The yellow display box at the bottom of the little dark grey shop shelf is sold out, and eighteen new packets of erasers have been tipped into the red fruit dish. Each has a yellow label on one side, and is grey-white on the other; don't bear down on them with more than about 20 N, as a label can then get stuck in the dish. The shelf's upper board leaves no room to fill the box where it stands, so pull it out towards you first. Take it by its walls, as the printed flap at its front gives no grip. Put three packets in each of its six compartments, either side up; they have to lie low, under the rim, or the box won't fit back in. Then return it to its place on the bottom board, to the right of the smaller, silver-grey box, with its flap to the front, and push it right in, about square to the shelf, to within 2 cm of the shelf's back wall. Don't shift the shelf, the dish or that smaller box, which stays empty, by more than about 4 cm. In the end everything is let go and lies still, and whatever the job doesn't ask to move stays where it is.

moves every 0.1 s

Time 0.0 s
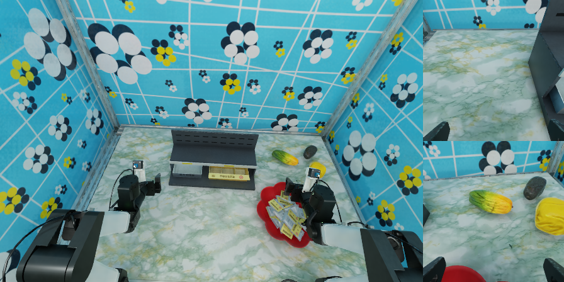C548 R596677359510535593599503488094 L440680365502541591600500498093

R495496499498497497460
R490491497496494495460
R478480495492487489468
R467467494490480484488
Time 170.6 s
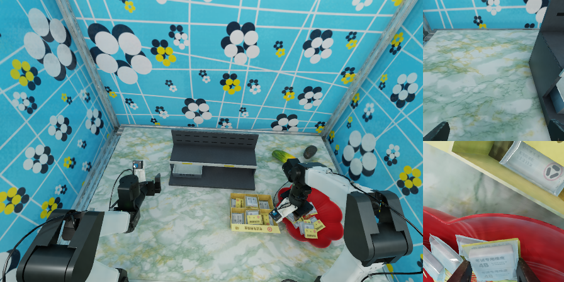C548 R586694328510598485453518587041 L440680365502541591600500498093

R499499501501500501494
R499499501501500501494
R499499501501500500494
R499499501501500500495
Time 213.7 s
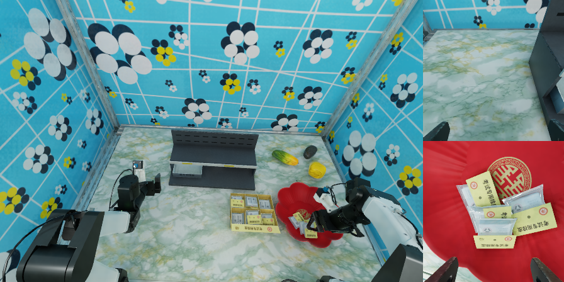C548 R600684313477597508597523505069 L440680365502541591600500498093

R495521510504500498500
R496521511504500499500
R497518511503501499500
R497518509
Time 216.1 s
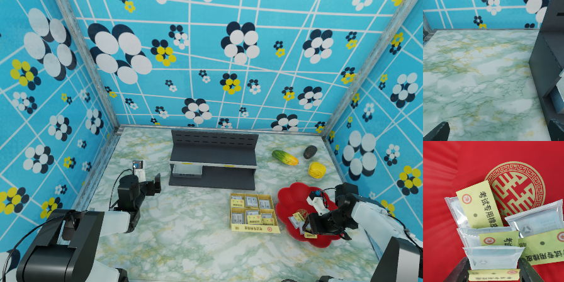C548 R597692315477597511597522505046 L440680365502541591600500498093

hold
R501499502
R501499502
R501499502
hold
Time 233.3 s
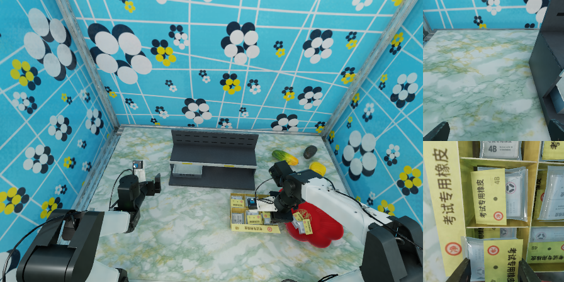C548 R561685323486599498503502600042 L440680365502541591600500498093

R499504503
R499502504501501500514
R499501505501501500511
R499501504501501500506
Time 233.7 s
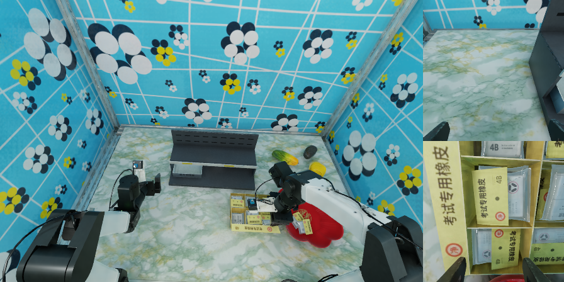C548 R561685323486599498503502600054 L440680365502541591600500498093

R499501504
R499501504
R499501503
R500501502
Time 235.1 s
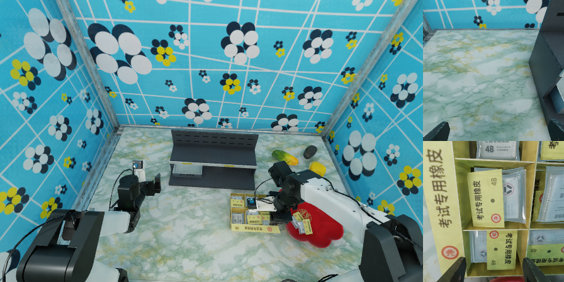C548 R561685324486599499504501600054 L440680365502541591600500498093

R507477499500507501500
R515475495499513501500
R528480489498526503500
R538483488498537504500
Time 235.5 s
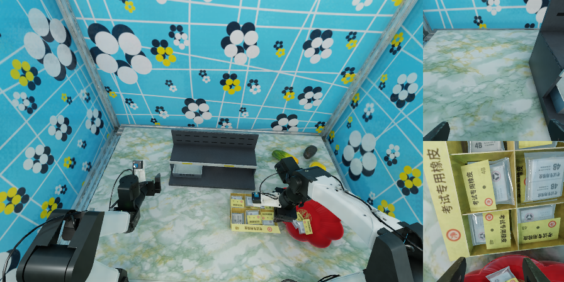C548 R565679325485599503519500598054 L440680365502541591600500498093

R544490486498546506500
R546497480495549507500
R545502480495551509513
R543502482496552509513
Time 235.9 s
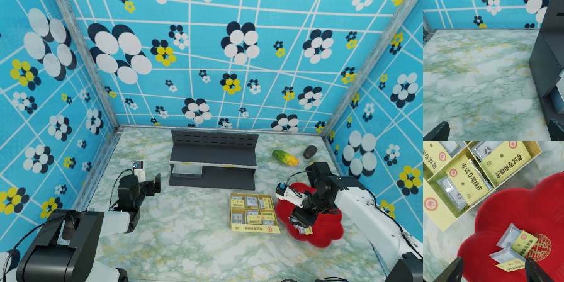C548 R582677321484598510565503576062 L440680365502541591600500498093

R539504484497550509508
R536505486498548509500
R529507488498541509500
R524508492500535508500
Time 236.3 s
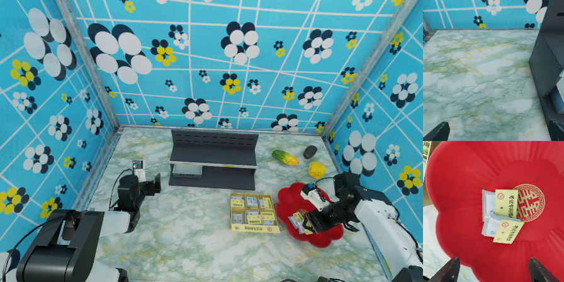C548 R596679316484598514593510536066 L440680365502541591600500498093

R513510497501524506500
R505511500502515505500
R500507502503508504500
R498504502503504503500
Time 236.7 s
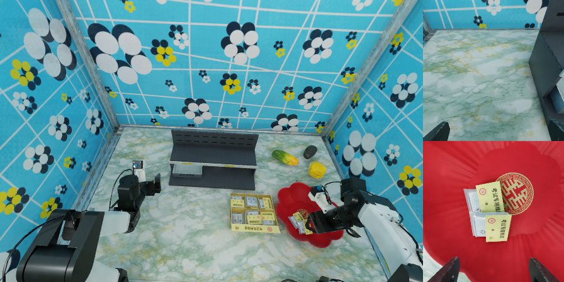C548 R599682315484597516597512521066 L440680365502541591600500498093

R498502501503503503500
R497502500502502503500
R497502499502501503500
R497501499502501502500
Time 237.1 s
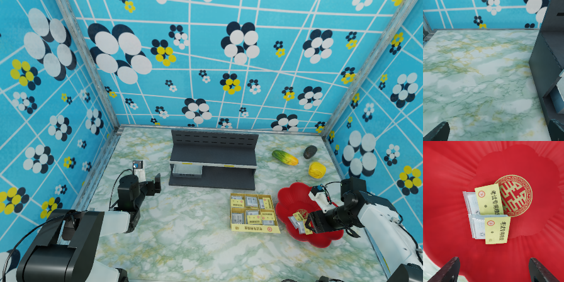C548 R598682315484597517597513519066 L440680365502541591600500498093

R498501499
hold
hold
hold
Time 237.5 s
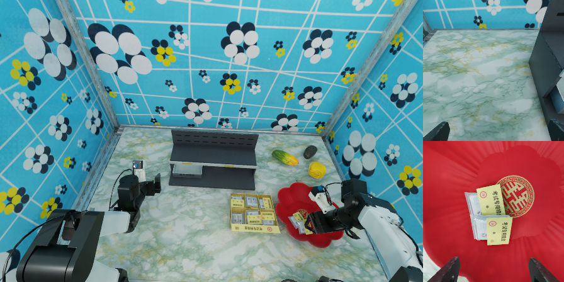C548 R598682315483597519597514519066 L440680365502541591600500498093

hold
hold
R498506502500501501500
R497513505501502501500
R495519507
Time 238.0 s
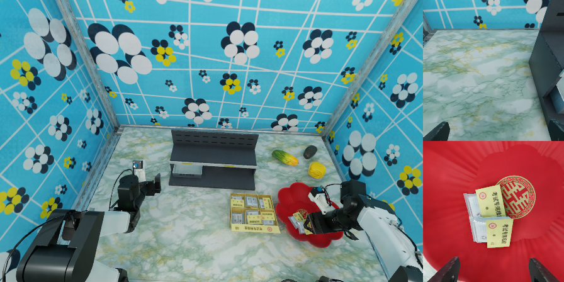C548 R598684315483597519597514517066 L440680365502541591600500498093

R495522509501502501500
R495522510
R495522511
R496518510
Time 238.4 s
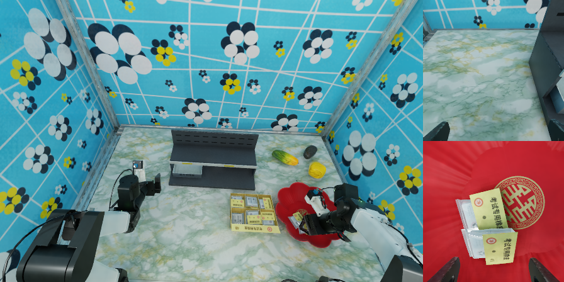C548 R596691317482596520598515516066 L440680365502541591600500498093

R496516510
R497510507
R497507505
R498504502
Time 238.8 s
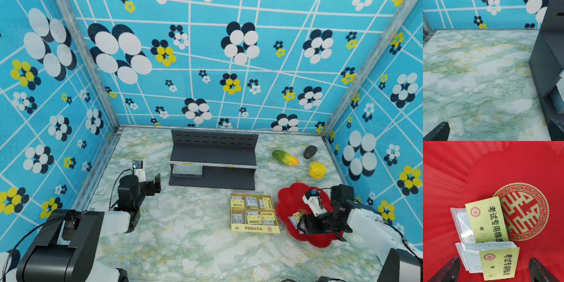C548 R596694318482596521598515515066 L440680365502541591600500498093

R498503500
R498503499500498500495
R498502500500498500495
R498502500500498500494
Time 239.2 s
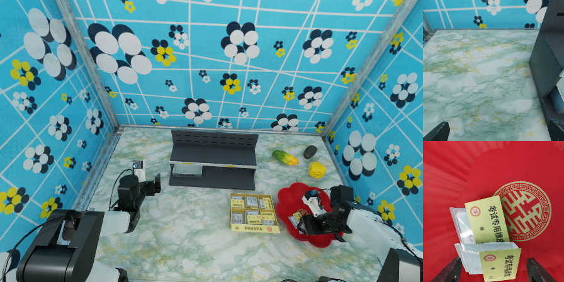C548 R596694318482596521598515515061 L440680365502541591600500498093

R498501501500499500494
R498501501500499500494
R498501501500499500494
R499501500499499500494
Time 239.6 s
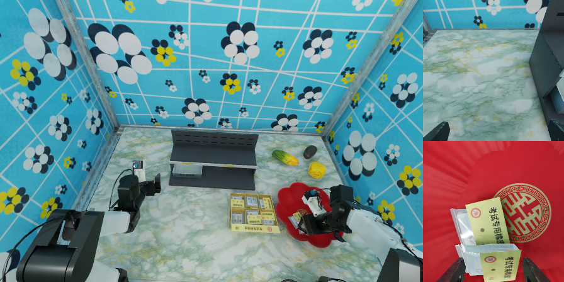C548 R596694318482596521598515516053 L440680365502541591600500498093

R499501500499499500494
R499501500499499500494
R500501500499499500494
R500500500500500500494
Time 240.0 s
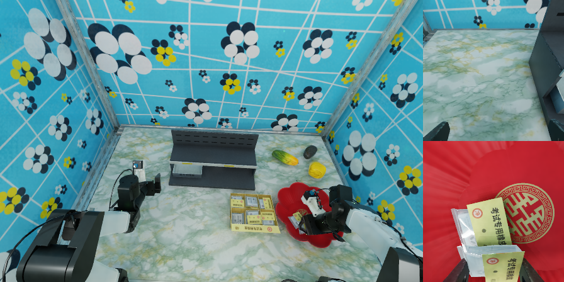C548 R595695318482596521598515516045 L440680365502541591600500498093

R501499500500500500494
R501499500500500500494
R501499500500500500494
R501499500500500500495
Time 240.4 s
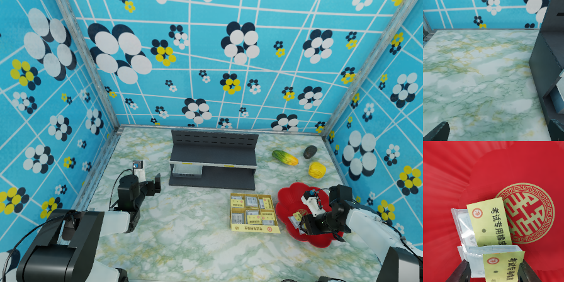C548 R595695318482596521598515516043 L440680365502541591600500498093

R500499500500500500507
hold
hold
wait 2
R501491499500499500500
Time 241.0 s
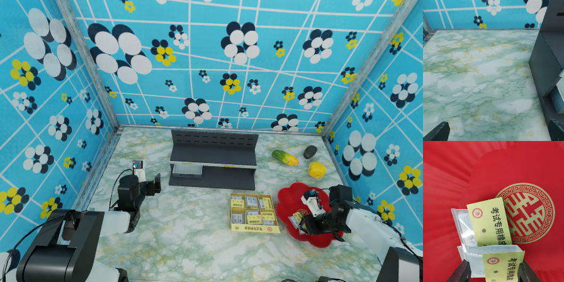C548 R595695318482596520597515516042 L440680365502541591600500498093

R502482497500498499500
R498468498499491497500
R494458500500484495500
R484459500498477492500
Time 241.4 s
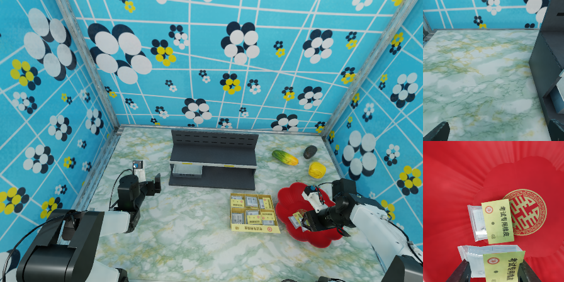C548 R594685319481596519596513526042 L440680365502541591600500498093

R474466496496472490500
R458480493494467487500
R448490494493464485500
R440498498493461483500
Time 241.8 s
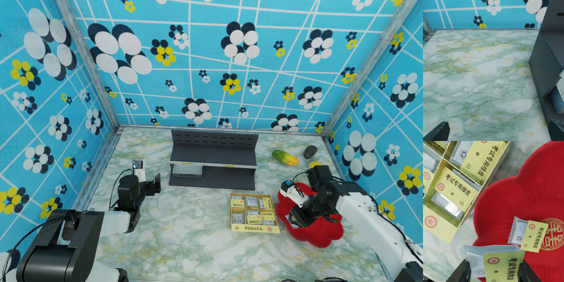C548 R577678320485598509579507561042 L440680365502541591600500498093

R438502502494461481500
R439502506496461481500
R439500508498461481500
R445500508499464482500
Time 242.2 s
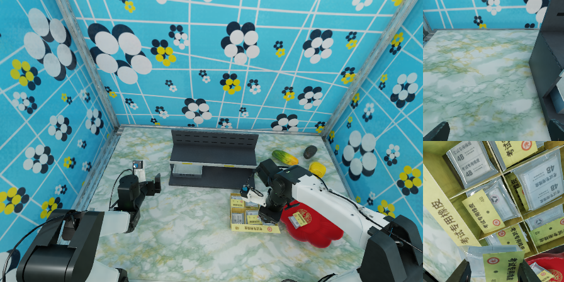C548 R552679322497600499544502590042 L440680365502541591600500498093

R451500507499466483500
R463501505499472485500
R471503504499476487500
R481506502499482489500
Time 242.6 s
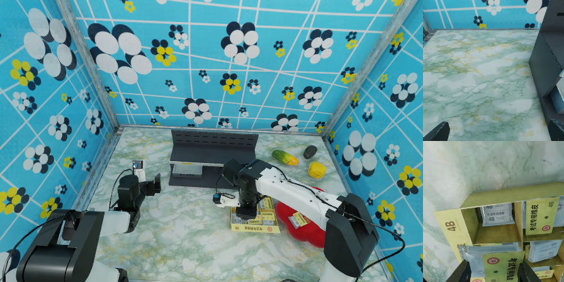C548 R535680324507600498515501599042 L440680365502541591600500498093

R486508501499486490500
R492511501500491492500
R496512501501495493500
R500508502501497494500
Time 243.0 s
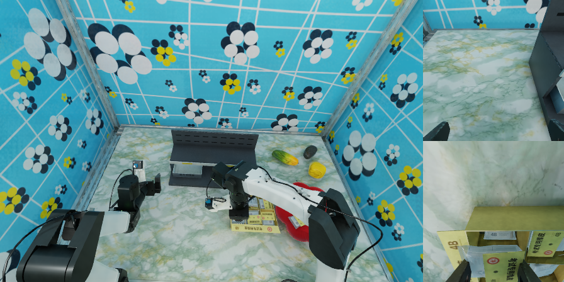C548 R531684324512599497506503600042 L440680365502541591600500498093

R501504503502498496500
R502501504502499497500
R502500503503499497500
R502500503503499497500
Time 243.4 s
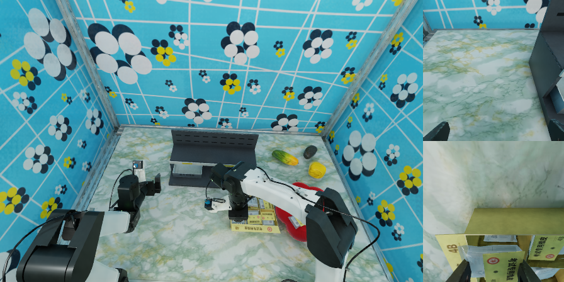C548 R531684324513599497506503600042 L440680365502541591600500498093

R502500503503499497500
R502500503502499498500
R501500502
hold
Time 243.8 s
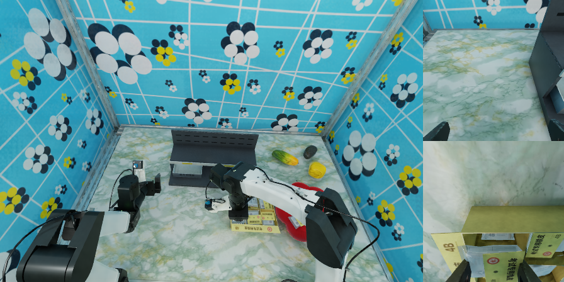C548 R532684325515599499505501600042 L440680365502541591600500498093

hold
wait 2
R500503500
R500506501500499500500
R500505501
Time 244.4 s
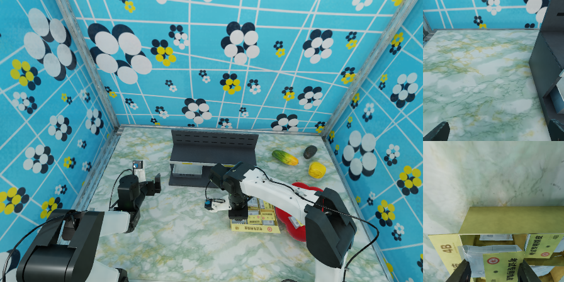C548 R531685325515599499505500600042 L440680365502541591600500498093

R501505500
R502504499499499499514
R503503498499500499511
R503503498499500499506
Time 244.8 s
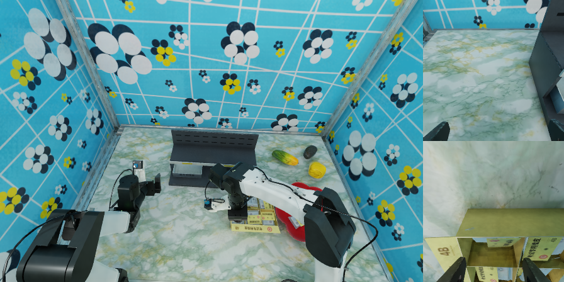C548 R531685326515599500504500600054 L440680365502541591600500498093

R503503498
R503503498
R503503498
R503503498
R502502498
